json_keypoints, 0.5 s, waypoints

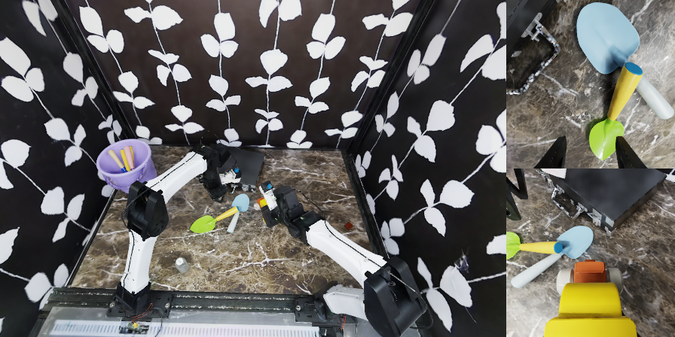R 303 -111 135, 60 40 -69, 54 -84 -1, 32. L 373 84 101, -2 -8 -100, -84 -54 6, 47. Camera -124 -55 875, 64 0 -77, 2 -100 2
{"right": {"points": [230.7, -158.8, 218.3, 289.3, -89.4, 135.8, 317.3, -132.9, 135.2]}, "left": {"points": [375.1, 93.7, 220.7, 345.0, 66.1, 103.0, 401.5, 102.7, 99.2]}}

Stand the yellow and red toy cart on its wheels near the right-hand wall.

{"right": {"points": [212.6, -284.4, 190.1, 298.7, -260.3, 109.6, 301.9, -280.0, 109.6]}, "left": {"points": [366.0, 58.3, 198.8, 314.3, 41.6, 86.4, 375.4, 70.0, 74.9]}}
